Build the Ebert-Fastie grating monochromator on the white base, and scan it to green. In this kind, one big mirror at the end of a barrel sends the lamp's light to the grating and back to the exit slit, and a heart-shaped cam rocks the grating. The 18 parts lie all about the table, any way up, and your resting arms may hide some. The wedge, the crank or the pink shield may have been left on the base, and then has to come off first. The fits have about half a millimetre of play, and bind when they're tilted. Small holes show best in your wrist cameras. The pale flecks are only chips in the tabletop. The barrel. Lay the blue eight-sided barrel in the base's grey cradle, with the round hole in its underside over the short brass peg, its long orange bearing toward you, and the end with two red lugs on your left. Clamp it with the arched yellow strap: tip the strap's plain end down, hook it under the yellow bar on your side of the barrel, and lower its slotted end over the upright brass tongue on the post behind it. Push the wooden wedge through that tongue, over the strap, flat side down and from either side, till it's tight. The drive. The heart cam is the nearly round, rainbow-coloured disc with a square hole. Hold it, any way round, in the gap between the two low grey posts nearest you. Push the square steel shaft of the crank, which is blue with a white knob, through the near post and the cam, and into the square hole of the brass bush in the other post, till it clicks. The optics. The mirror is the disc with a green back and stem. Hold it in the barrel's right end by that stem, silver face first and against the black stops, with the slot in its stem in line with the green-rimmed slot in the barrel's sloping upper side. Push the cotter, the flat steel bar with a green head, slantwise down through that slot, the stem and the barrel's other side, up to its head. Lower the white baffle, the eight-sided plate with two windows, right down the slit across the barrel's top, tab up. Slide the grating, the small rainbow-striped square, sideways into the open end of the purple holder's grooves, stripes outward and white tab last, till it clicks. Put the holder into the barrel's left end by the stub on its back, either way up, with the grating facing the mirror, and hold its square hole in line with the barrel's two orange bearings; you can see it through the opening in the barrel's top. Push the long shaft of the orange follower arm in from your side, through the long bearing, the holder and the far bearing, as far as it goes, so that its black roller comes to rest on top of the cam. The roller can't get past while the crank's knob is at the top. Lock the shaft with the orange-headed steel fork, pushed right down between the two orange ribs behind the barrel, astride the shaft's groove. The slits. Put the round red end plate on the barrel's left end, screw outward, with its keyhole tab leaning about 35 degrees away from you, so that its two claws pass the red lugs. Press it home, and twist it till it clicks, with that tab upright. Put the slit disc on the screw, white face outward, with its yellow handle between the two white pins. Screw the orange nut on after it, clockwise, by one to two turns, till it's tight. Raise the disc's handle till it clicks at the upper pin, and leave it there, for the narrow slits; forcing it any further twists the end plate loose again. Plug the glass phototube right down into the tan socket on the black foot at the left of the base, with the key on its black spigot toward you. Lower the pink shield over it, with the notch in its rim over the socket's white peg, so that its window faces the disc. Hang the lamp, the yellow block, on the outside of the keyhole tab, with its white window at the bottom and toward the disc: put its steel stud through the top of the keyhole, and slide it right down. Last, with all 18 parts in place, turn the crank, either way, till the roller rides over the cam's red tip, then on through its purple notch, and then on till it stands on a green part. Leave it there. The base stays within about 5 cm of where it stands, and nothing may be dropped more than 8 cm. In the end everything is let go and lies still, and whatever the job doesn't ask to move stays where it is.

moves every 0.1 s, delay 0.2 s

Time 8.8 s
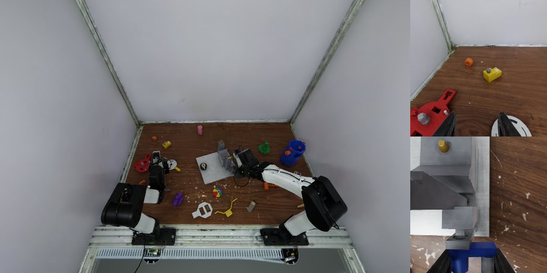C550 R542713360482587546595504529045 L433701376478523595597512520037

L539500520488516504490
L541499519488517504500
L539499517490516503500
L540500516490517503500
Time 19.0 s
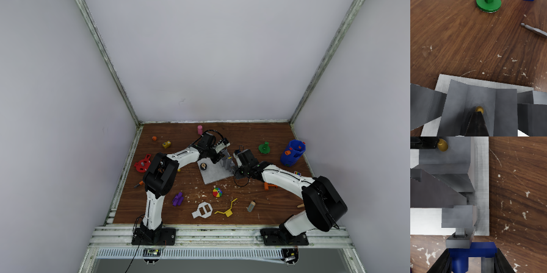C550 R542713360482587546596504528045 L525709384568568528543494410000

R503499495 L496515496497499504500
R503499495 L496515496497499504500
R503500495 L496514496497499504500
R503500496 L496514496497499504500
L496515496497499504500
R499500504 L496514496497499504500
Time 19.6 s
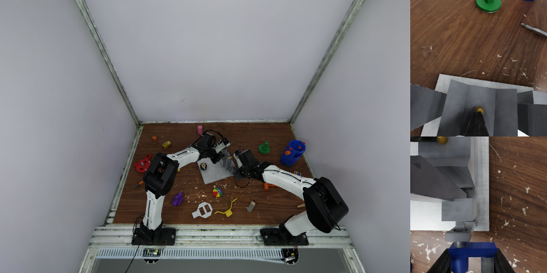C550 R543712358483588545596504529045 L525709384568568528543494410000

R499500504 L496514496497499504500
R499500504 L496514496497499504500
R499500505 L496514496497499504500
R499500505 L496515496497499504500
R499500505 L496514496497499504500
R498500505 L496514496497499504500
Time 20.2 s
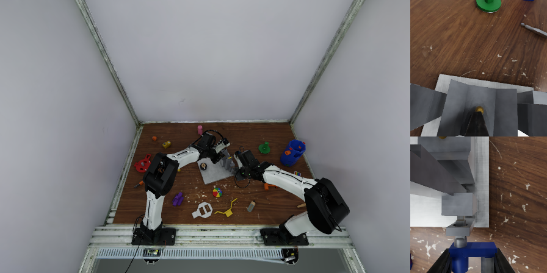C550 R543712357484588544596504529045 L525709384568568528543494410000

R498500505 L496514496497499504500
R499500501 L496515496497499504500
R501500498 L496514496497499504500
R502500495 L496514496497499504500
R502500494 L496514496497499504500
R502500494 L496514496497499504500
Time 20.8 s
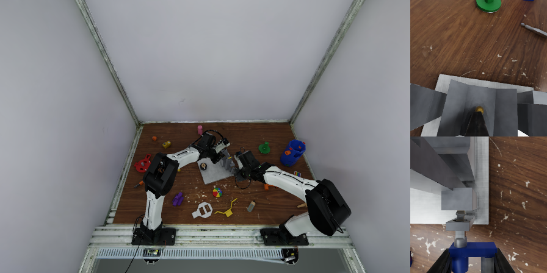C550 R544712356483588544596504529045 L525709384568568528543494410000

R502501493 L496514496497499504500
R502500493 L496514496497499504500
R503500491499500501490 L496514496497499504500
R501500496 L496514496497499504500
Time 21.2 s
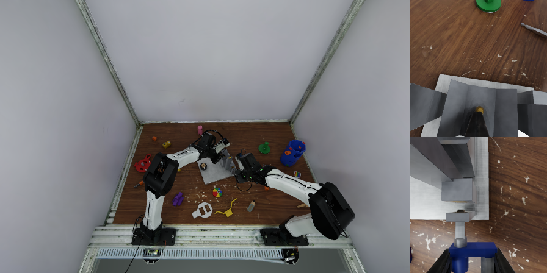C550 R545713353483588545596504528045 L525709384568568528543494410000

R493494503504499505490 L496514496497499503500
R489489507506499507490 L496514496497499503500
R488487508507499508490 L496514496497499504500
R487488508507499508490 L496514496497499504500
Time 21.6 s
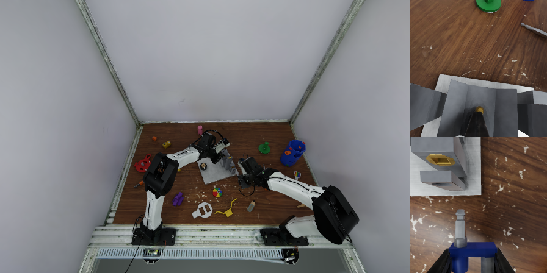C550 R550716347489592539596500527045 L525709384568568528543494410000

R486488510507498507490 L496514496497499504500
R484488512507498507490 L496514496497499503500
R483488514507498507490 L496514496497499504500
R482488514507498508490 L496514496497499504500
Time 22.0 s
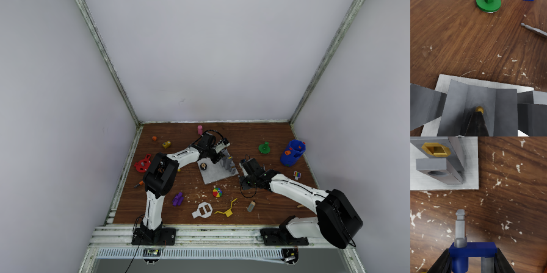C550 R551716345489591539596500526045 L525709384568568528543494410000

R482488515507498508490 L496514496497499503500
R482488515507498508490 L496514496497499503500
R482488515507498508490 L496514496497499504500
R482488515507498508490 L496514496497499504500
R482488515507498508490 L496514496497499503500
R483488514507498507490 L496514496497499504500
R485489513507498507490 L496514496497499504500
R488490511505499506490 L496514496497499503500
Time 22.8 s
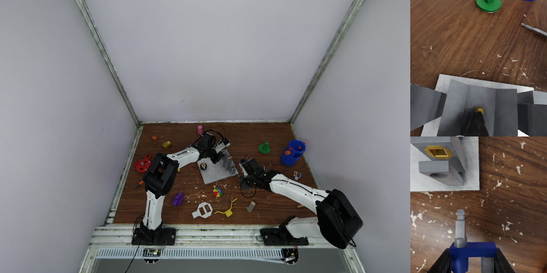C550 R550715346488591540596501527045 L525709384568568528543494410000

R490492510505499505490 L496514496497499503500
R491492509504499504490 L496514496497499504500
R491492509504499504490 L496514496497499504500
R491493508504499504490 L496514496497499504500
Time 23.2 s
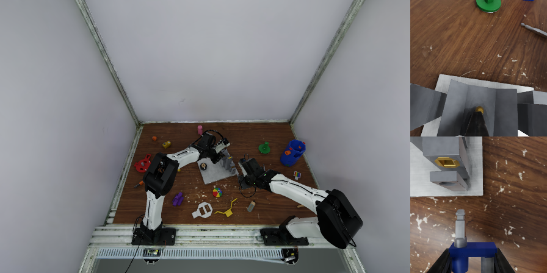C550 R549715347486590542596502527045 L525709384568568528543494410000

R491493508504499504490 L496514496497499503500
R491493508504499504490 L496514496497499504500
R492493508503499504490 L496514496497499504500
R492493508503499504490 L496514496497499504500
R493493507503499503490 L496514496497499503500
R494494507503499503490 L496514496497499503500
R494494507503499503490 L496514496497499504500
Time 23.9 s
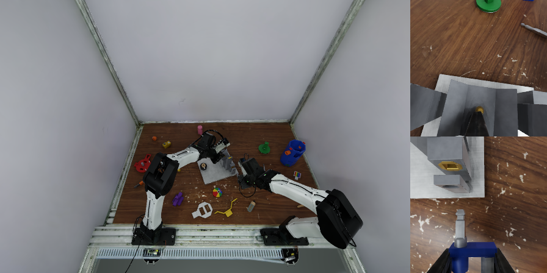C550 R548714347486589542596503527045 L525709384568568528543494410000

R494494507503499503490 L496514496497499504500
R494494506503499503490 L496514496497499503500
R494494506503499503490 L496514496497499504500
R495495505502500502490 L496514496497499504500
R496495505 L496514496497499504500
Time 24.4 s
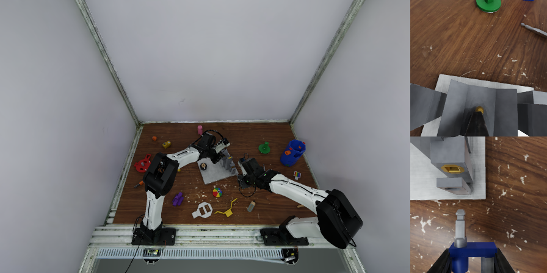C550 R548714347485589543596503528045 L525709384568568528543494410000

R497496504 L496514496497499503500
R497496504 L496514496497499503500
R497496504 L496514496497499504500
R496496504 L496514496497499504500
R497496504 L496514496497499504500
R497496504 L496514496497499504500
R497496504 L496514496497499504500
R497496504 L496514496497499504500
R497496504 L496514496497499504500
R507493497499500497490 L496504496497499503500
R517491489495499493490 L496495496497499504500
R531491482491500488490 L496487496497499504500
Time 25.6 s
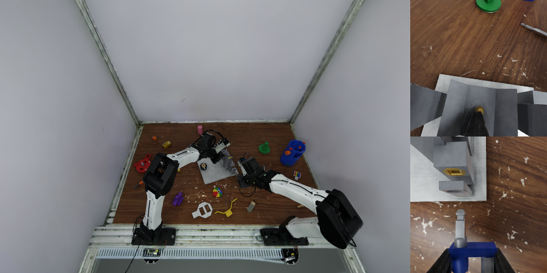C550 R547714348484589543596504528045 L525709384568568528543494410000

R542492476487502484490 L496479496497499503500
R541498478487502484490 L497476498
R544491490486507483490 L498456503503499500500
R545481503487512483490 L501436507508498497500
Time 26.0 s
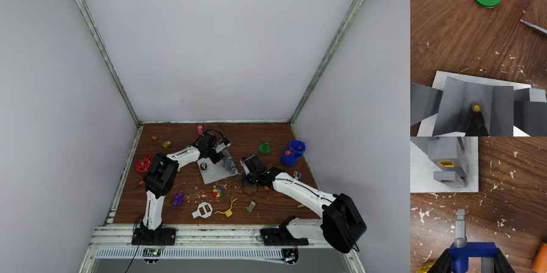C550 R552709345490592538596500527045 L525709383565571525543492410000

R537478520492515486490 L501423509513498495500
R528485526496515490490 L500417509515497493500
R521494526497514493490 L498417509516497493500
R516499517497511494490 L497433508513497494500
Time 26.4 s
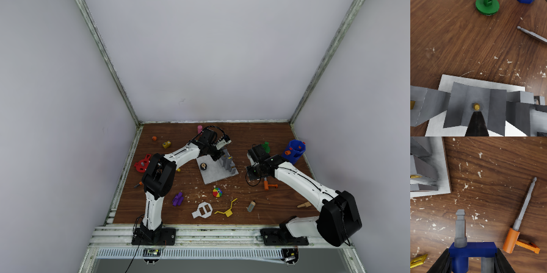C550 R561701351502594534598492516045 L525701384565571527544494410000

R512500524500512497490 L495436506513497495500
R509502529503513499490 L492435504513496494500
R508503538505515500490 L490426505515496493500
R508504532505512499490 L492430505514496493500
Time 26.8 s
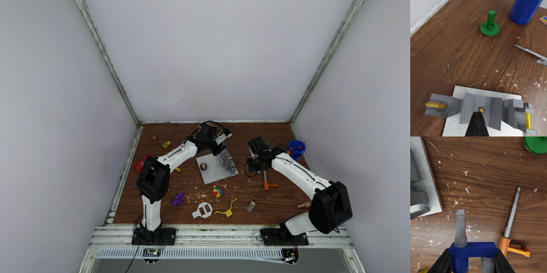C550 R563699360507594534599491505045 L525688385567565535545501411000

R506508533507512501490 L489427505515496493500
R505513536508512502490 L486428504515495493500
R504518542509513503490 L482425503515494493500
R505516535508511502490 L485432502514495494500
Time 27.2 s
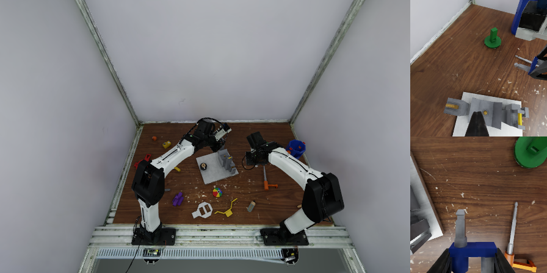C550 R563700370508592538600493494045 L524677386569559541547507412000

R505522526507509501490 L481430501514495493500
R506528519507508501490 L476430501514494493500
R508542515506507500490 L472427500515493493500
R510541508502506499490 L476434499513494494500
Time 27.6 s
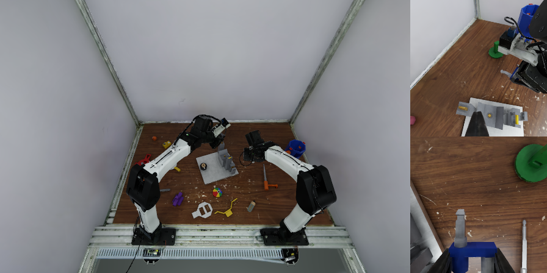C550 R562704379508589545599499485045 L522665386570553547549512414000

R510535506501505498490 L474434497513493494500
R508527506502504499490 L471434495513493494500
R508528503502503498490 L465433494514492494500
R510528499499503497490 L470439494512493495500
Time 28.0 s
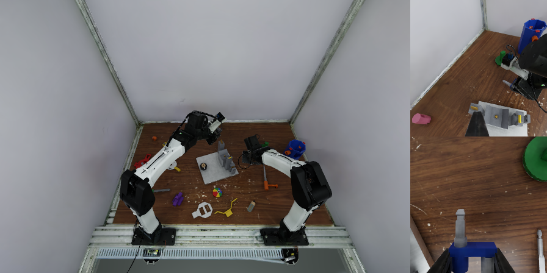C550 R562714382508588547598501482045 L518654386570547554553517417000

R510522498498503497490 L468440491512493495500
R510514499499503497490 L466443489511493495500
R510511498499503497490 L460440488512491495500
R511512496498503497490 L465446489511492496500
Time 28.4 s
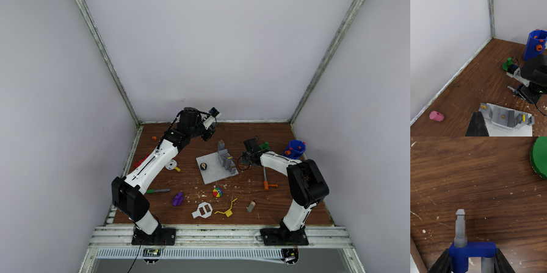C550 R562719383507587548598502482045 L511643385568541561557521421000

R511513494497503496490 L464449486511492496500
R511513494497503496490 L461453484510492497500
R511513494497503496490 L455452483510491497500
R511513494497502496490 L462458484508492497500
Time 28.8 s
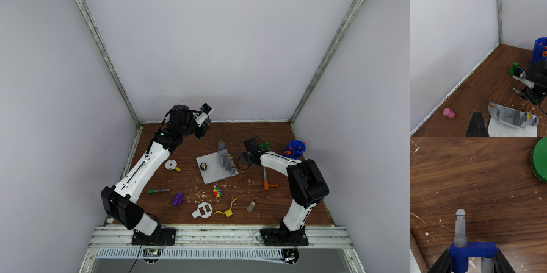C550 R561718384507587550598503482045 L503634383566535567562525426000

R511513493497502496490 L461463481507492497500
R511513493497502496490 L459469480506491498500
R511513493497502496490 L452470477505489498500
R511513494497502496490 L460473479505491499500
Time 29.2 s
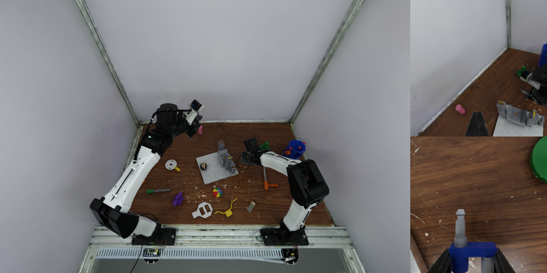C550 R561718384507586550598503481045 L493626380562530573567528432000

R511512494497502496490 L460478477504491499500
R511512494497502496490 L458486476502490500500
R511512494497502496490 L452491474501489500500
R511512494497502496490 L462489476501491500500
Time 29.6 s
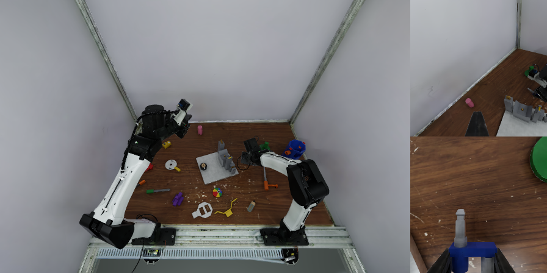C550 R561718384507586550598503481045 L482621376556528578573529438000

R511512494497502496490 L464493475500491500500
R510511494497502497490 L464500474498491500500
R506509496497501498490 L457507472497489501500
R503505498 L467502475498492500500
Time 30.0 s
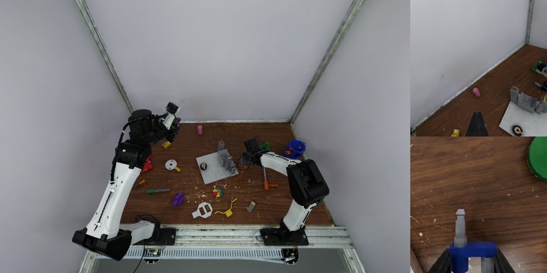C550 R563720383509587549598501480045 L471621371548530583578528445000

R502503499 L472505473497493500500
R501502499 L473510473496493500500
R501502499 L467519471493491500500
R501502499 L475512474495493500500
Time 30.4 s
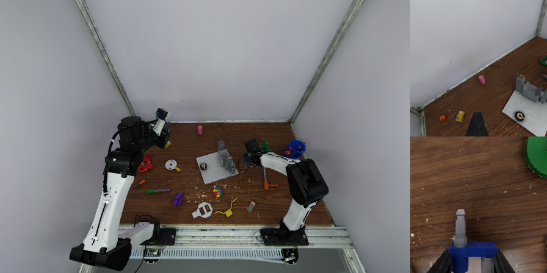C550 R564721382510587548598500479045 L461625366539535585583526451000

R501502499 L479513474495493499500
R501502499 L480518474494494498500
R501502499 L476526471492492498500
L481518476494493498500
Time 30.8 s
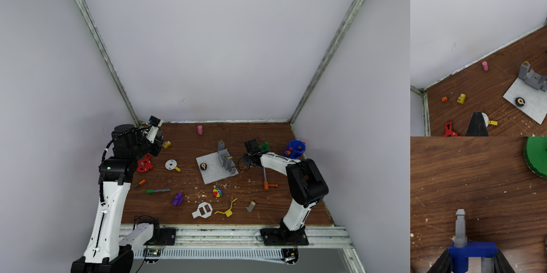C550 R564721382510587548598500479045 L453633360532543585587523456000

L486518476494494497500
L487521476493494497500
L483529474491492496500
L488521477494494497500
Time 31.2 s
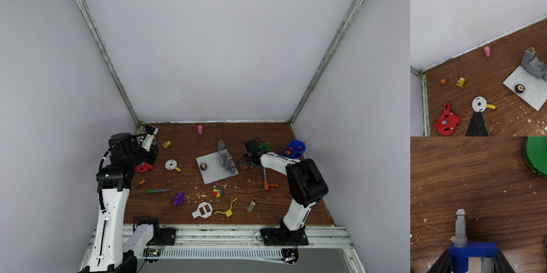C550 R564721382510588547598500479045 L446642355526551582590517461000

L491522478494495496500
L493524479493495495500
L491530479492493495500
L494523482494494496500
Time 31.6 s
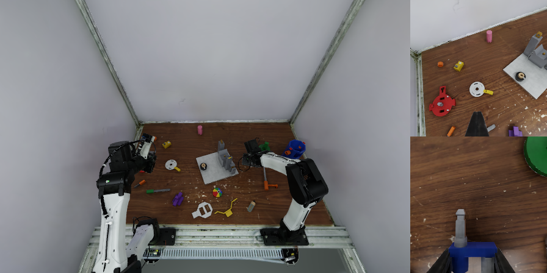C550 R564721382510588547598500479045 L442652349522559578593511465000

L497518485496495496500
L498514489499496496500
L497513491499496497500
L498509493501496497500
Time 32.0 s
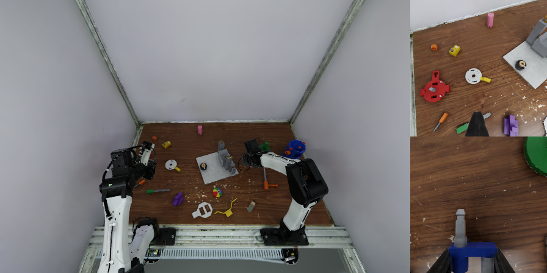C550 R564722382510588547598500479045 L441663345521566572595505468000

L498503496503496498500
L498500497504496498500
L498497498504497498500
L497496499504497499500
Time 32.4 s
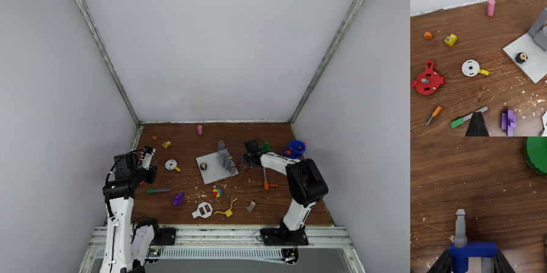C550 R564722382510588547598499479045 L440670343521569569595501470000

L497497499504497499500
L498498498504497499500
L498495499504497499500
L497491499505497499500
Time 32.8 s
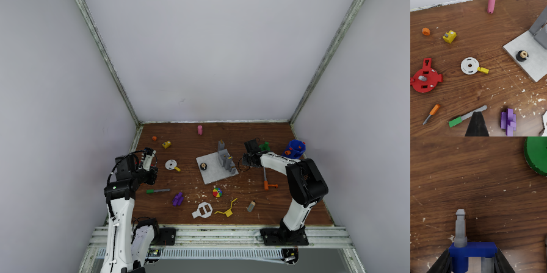C550 R564722382510588547598499479045 L440672343521570568595500470000

L497489500506497499500
L497489500506497499500
L498489499506497499500
L498489499505497499500
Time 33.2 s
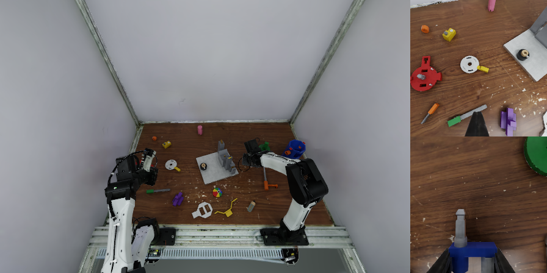C550 R564722382510588547598499479045 L440674342521570568596499471000

L498489499505497499500
L498489500505498499500
L498489499505498500500
L498488499505498500500
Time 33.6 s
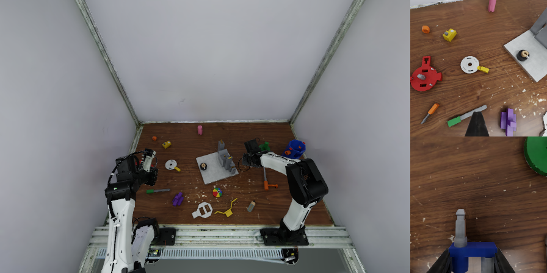C550 R564722382510588547598499479045 L440674342521570568596499471000

L499488499506498500500
L499488499505498500500
L498488499505498500500
L498489499505497500500
L498488499506497500500
L498488499505498500500
L497489500505498500500
L497489499505498500500
L499488499506498500500
L499488499505498500500
R500503500 L498489499505498500500
R500506500 L498489499505498500500
R500509500 L498488499505498500500
R500511500 L499489499505498500500
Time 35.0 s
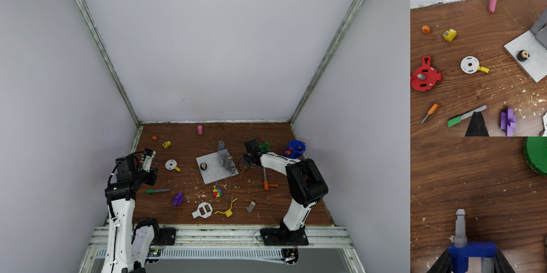C550 R564722382510588547598499479045 L440673342521570568596499472000

R500510500 L498488499505498500500
R500511498 L498488499506498500500
R500512497 L498488499505498500500
R501511497 L499488499505498500500
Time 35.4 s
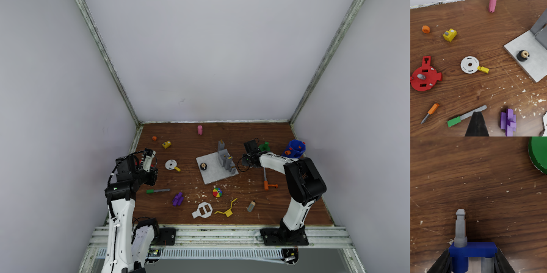C550 R564724383510588547598500479045 L440673342521570568596499472000

R501509497 L499489499505498500500
R501506497 L498488499506498500500
R500504497 L497488499505498500500
R501504497 L498489499505498500500
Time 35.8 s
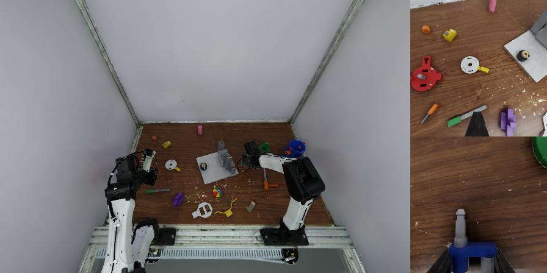C550 R564726383510588547598500479045 L440673342521570568596499472000

R501504496 L499489499505498500500
R501505496 L499488499506498500500
R501505496 L498488499505498500500
R501504496 L497489499505498500500
R501505496 L498489499505498500500
R501505496 L499488499505498500500
R501505496 L499488499505498500500
R501505496 L498488499505498500500
R501505496 L497488499506498500500
R501504496 L498488499506498500500
R500502498 L499488499505498500500
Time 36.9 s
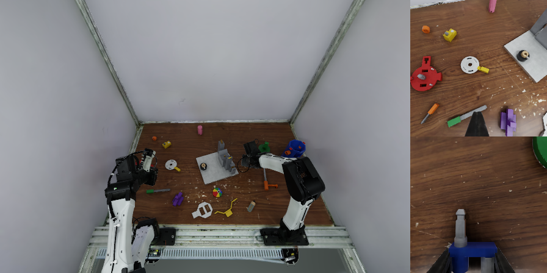C550 R564726383510588547598500479045 L440673342521570568596499472000

R500502498 L499489499505498500500
R500502497 L498489499505498500500
R500502497 L497488499505498500500
R500502497 L498489499505498500500
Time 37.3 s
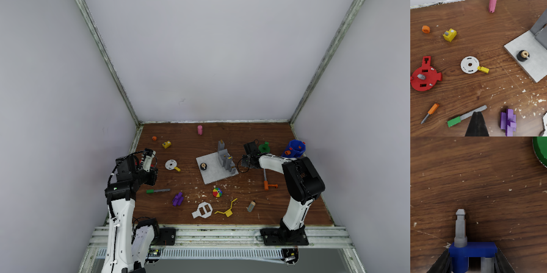C550 R564726383510587548598500479045 L440673342521570568596499472000

R500502497 L499488499505498500500
R500502497 L499488499506498500500
R500502497 L498488499505498500500
R501502497 L497488499505498500500
R501502497 L498489499505498500500
R501502497 L499488499506498500500
R500501498500500500514 L499488498506498500500
R500499500500500500514 L498489499505498500500
R500497503501500501511 L498490499505498500500
R499493508502500501500 L498489499505498500500
